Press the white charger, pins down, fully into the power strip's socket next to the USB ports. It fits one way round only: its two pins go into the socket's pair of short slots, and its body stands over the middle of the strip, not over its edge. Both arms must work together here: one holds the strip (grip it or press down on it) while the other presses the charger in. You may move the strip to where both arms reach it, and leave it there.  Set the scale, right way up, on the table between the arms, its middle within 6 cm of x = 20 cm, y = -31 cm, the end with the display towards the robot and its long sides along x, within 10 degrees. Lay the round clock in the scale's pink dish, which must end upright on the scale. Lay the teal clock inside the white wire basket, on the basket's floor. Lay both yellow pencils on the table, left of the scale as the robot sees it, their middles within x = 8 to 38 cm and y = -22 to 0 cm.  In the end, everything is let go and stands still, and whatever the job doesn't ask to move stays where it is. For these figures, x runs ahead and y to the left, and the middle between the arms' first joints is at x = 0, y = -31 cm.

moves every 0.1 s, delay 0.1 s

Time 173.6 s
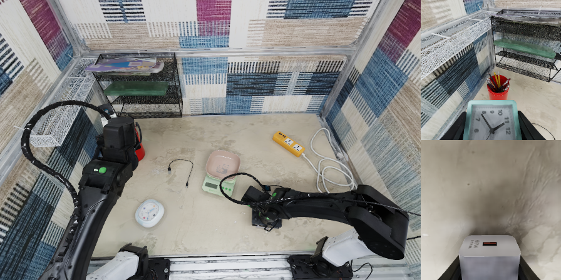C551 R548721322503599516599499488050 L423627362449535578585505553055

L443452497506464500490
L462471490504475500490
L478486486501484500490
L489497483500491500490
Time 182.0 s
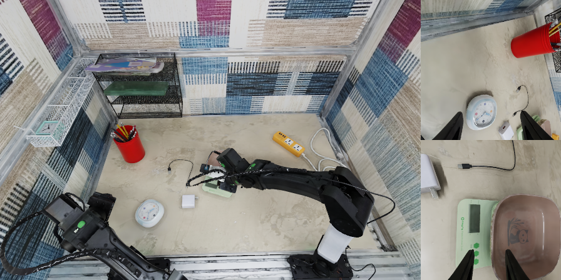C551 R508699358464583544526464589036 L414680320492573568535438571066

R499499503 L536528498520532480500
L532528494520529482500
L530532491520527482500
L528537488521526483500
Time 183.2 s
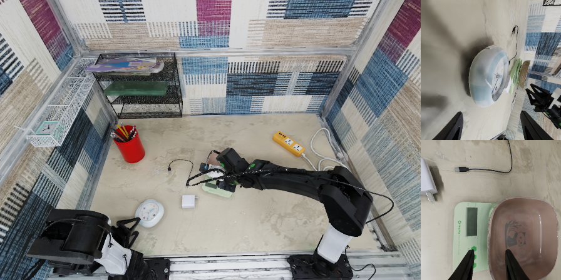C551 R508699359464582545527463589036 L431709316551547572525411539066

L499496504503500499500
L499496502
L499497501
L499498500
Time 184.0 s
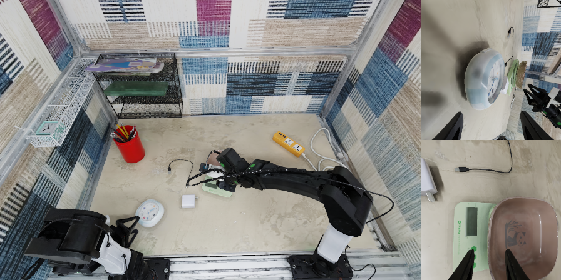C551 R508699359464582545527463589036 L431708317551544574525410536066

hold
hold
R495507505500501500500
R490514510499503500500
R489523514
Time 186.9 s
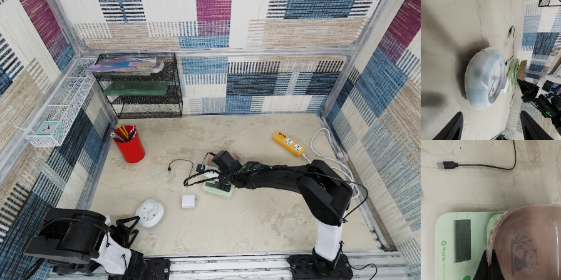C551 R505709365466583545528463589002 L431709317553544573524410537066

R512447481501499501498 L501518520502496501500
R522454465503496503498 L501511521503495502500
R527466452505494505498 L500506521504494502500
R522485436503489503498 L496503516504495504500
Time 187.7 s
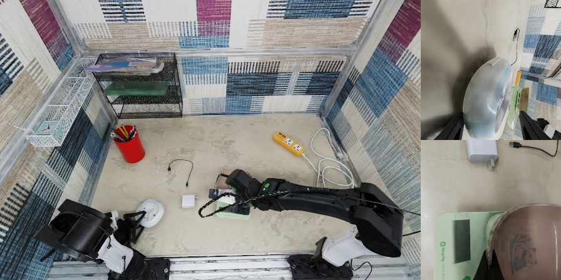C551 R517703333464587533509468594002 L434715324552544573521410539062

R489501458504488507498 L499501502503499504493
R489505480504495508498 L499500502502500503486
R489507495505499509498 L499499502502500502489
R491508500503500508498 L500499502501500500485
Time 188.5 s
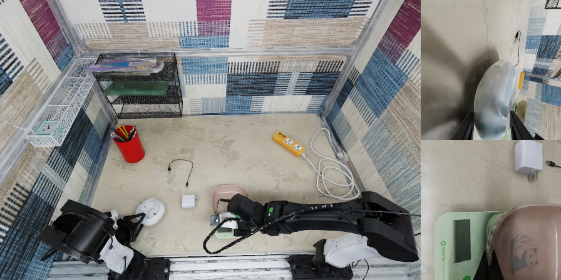C551 R514708320455584531498464593002 L433716325550545574525411538040

R502505496 L501498501
R501505496 L501498501
R502505496 L500498501
R502505496
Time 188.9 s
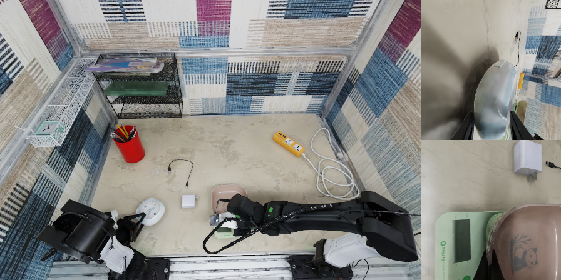C551 R514709320455583531498464593002 L433716325550545574524411538040

R502504497
R502504497
R502504497
R502503497
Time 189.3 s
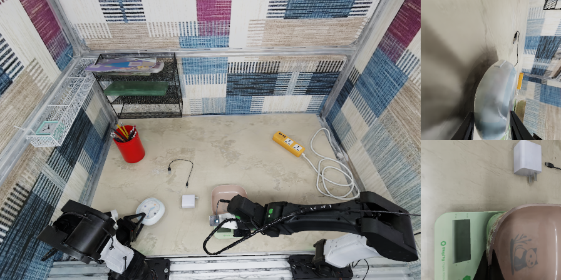C551 R513709320454583532498463593002 L433715325550544575524410537040

R502503497
R502503497
R502503497
R502503497
R502503497
R502503497
R502503497
R502502497499500499514 L501483500
R502501497499500499510 L502465500
R501499500500500500519 L511450503499501500490
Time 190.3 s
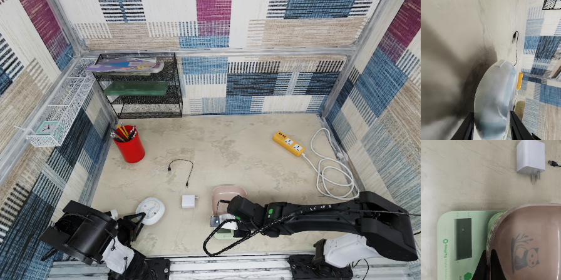C551 R514710318456585529497466594013 L433712325549544575526410536040

R499494505502501501510 L523444506498502497490
R498493506503501502513 L535450506496503492490
R496491509504501503507 L536457507495500489490
R495470506505501503500 L531462508493498488490
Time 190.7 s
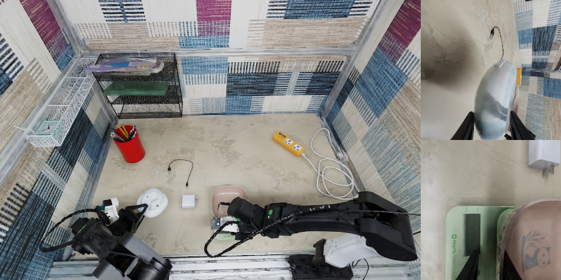C551 R515712316457586526496469595029 L442696327551545573535411530040

R494449502505501504500 L525463511494497490490
R493431499505501504500 L522463514494495492490
R493424498505502505500 L519463518495494497490
R500449501504503502500 L522463520497493500490
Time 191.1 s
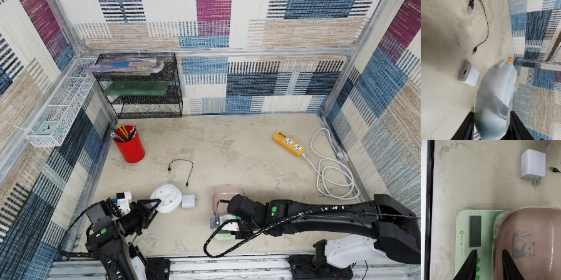C551 R512696314453584526495468595029 L456687327562544565529410533040

R506475504504504499500 L523462524499490501490
R522482519501507498500 L525465527502487502490
R532470533499510500500 L525466531506484502490
R545463549497513505509 L530470533509482501490
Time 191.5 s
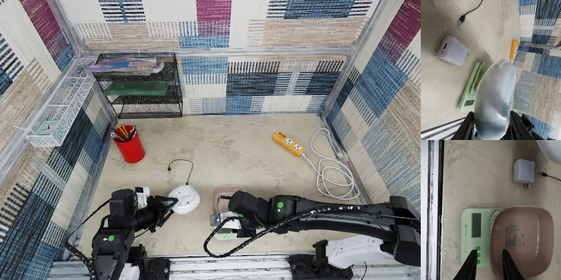C551 R518692316459587526499471596029 L472684324568552552536415538040

R552462556497513510509 L536472535511481500490
R558477555497512511511 L544478535512481498490
R558489553496509511506 L551481535514481495490
R557500551496507511509 L556482534516481492490
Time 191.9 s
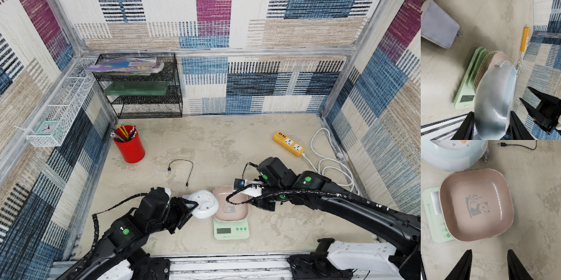C551 R536685334458585530522477595042 L486687322565560547545420540040

R555504550497506511506 L561482531516483489490
R554507551498505512510 L552483530513484489490
R553507554499505513507 L544481529510485489490
R553505559502506514509 L530478529506486492490
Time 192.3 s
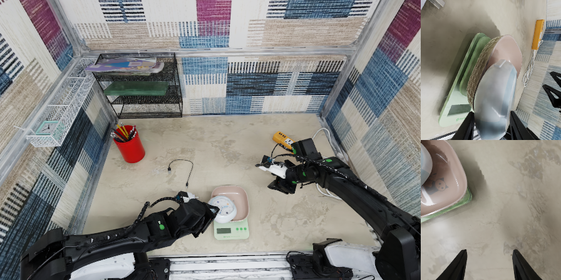C551 R558690350455585529542491590054 L502697322559565548551424541040

R553499565506507514506 L521482526502488496490
R554496568511508515509 L513487522502489498490
R557497570513510514506 L507494519501491500490
R559498570515511513509 L505497517503492499490
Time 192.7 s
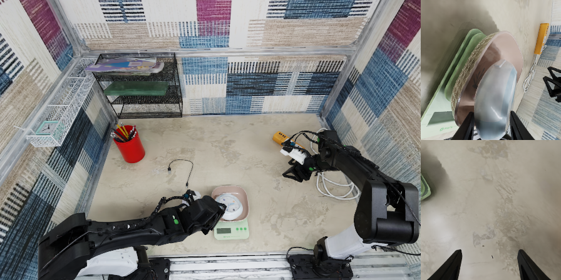C551 R581697370448578534558504581067 L508700325554570547551428548040

R561499571516512512506 L505496517505493497490
R561500571518513511509 L505492517506493496490
R561501570519514510507 L503492516506494497490
R543509557516511508505 L502492515506494497490
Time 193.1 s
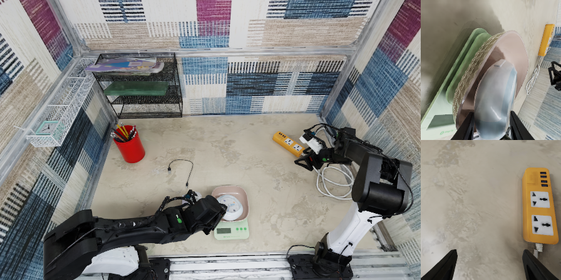C551 R600704388445568548571506571078 L509701325554570547551429549040

R527516546514507505500 L502491515506494497490
R513507531512503502500 L502491515506494498490
R508496523510501500500 L502491515506494498490
R506487517510500498500 L501492514506494498490
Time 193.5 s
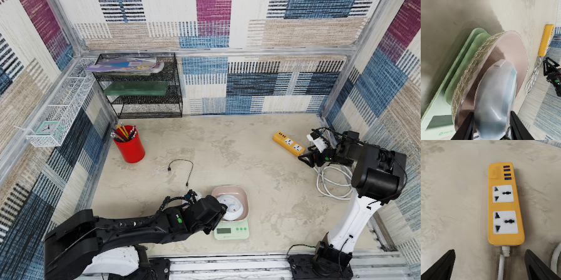C551 R606711396446563555575507566079 L509701325554570547550428549040

R506486513508500498500 L500491512505495498490
R505488512507500498500 L500491510504496498490
R505489510506500498500 L502491507503497498490
R504489509506500498500 L504492504503499497490
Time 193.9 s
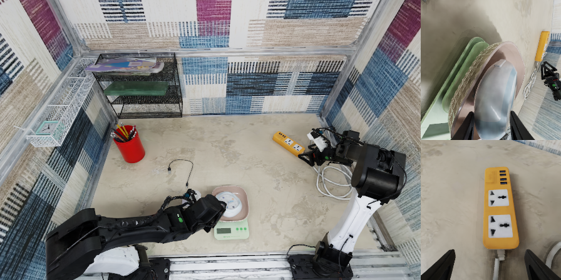C551 R607710398446561558575505565079 L508701328551569552548427549040

R503492507504500499500 L504493502502500497490
R502495503 L504494500
R502496502 L503497499
R501498500 L502498498
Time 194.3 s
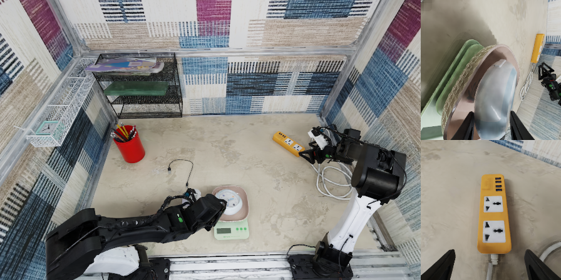C551 R607708400446559560575502566079 L508699329552567554546425548040

L502498499
L501498499
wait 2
L501498500500500500505
L502497501
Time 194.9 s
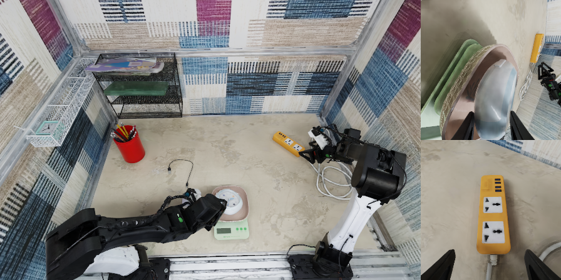C551 R607708400446559560575501566079 L509699329552566554546425548040

L502496502500500500514
L502496502499500501512
L497495498499500502507
L492495493498501503500
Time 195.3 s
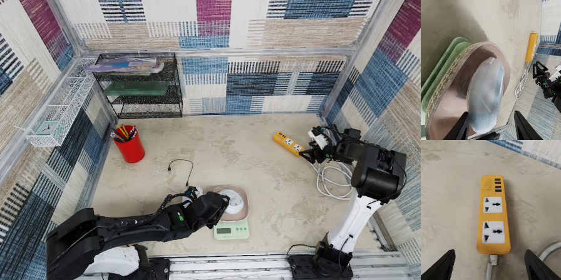C551 R607708400446559560575501566079 L511695330554564555544423547051

L486488488498501504500
L484480486497500505500
L481481487498505511500
L477490489499509519500
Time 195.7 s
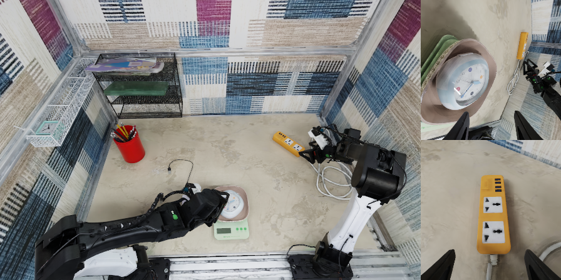C551 R607708400446559560575502566079 L510683329558560556540420544051

L469513494502521532500
L465529497503531543500
L462538499504541547506
L465539495503549547506
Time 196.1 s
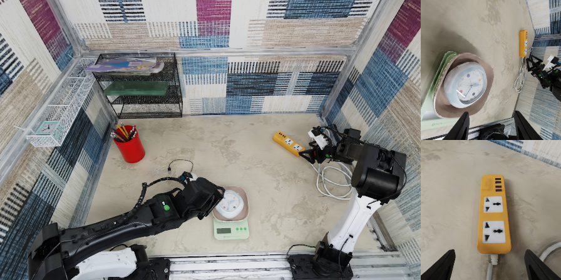C551 R607708400446559560575502566079 L504680332551568553562428532052

L466540493501555541507
L467538490499558536500
L469535489498560528500
L472532487497561522500
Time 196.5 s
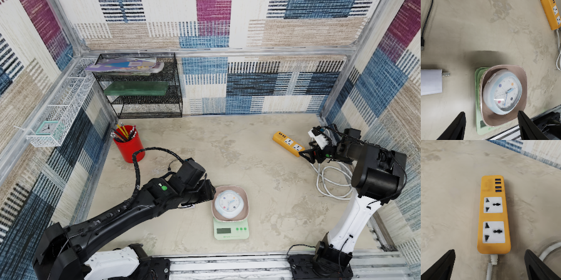C551 R607708400446559560575501566079 L493686337542582538590456496060

L474529487498561513505
L476527486499560507505
L478525486501558500506
L481522486503557494500
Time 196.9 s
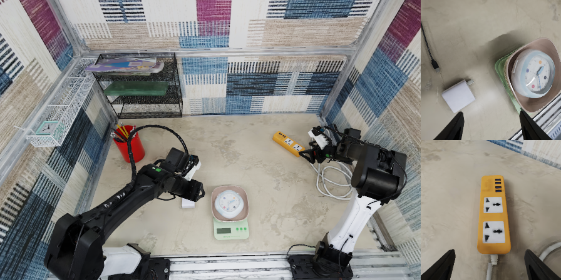C551 R607708400446559560575501566079 L484692341543588519583471452065

L482519487507554488500
L483517488510551483500
L485515489516547478506
L486515489520544474506
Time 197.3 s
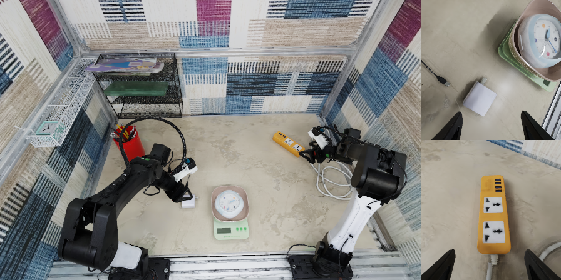C551 R607708400446559560575501566079 L475698345553584507552474418069

L489516488524539472506
L491519487527535471500
L504525485522527475500
L514528486516520479500
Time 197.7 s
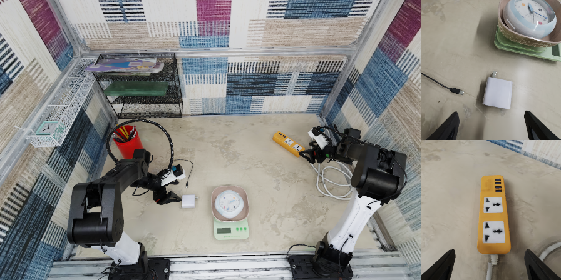C551 R607708400446559560575501566079 L467703348570571506518491402075

L518519485508513484500
L515508486503508488500
L512500486499505490500
L511500482495503491500
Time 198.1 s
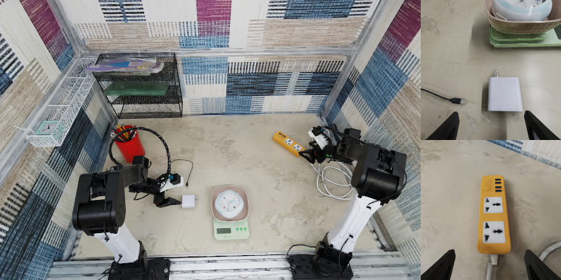C551 R607708400446559560575501566079 L469709349577564508505506400075

L510501480492503492500
L510502479491502492500
L508502480491502493500
L506502484492501495500
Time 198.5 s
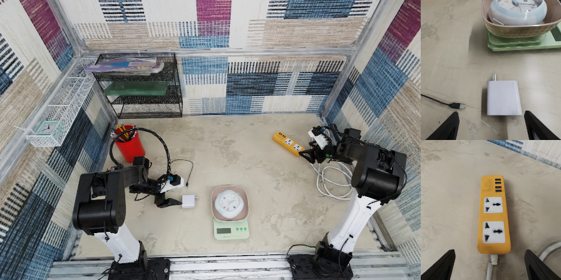C551 R607708400446559560575502566079 L470709346580560505503504400075

L503500491495500497500
L502499496
hold
hold
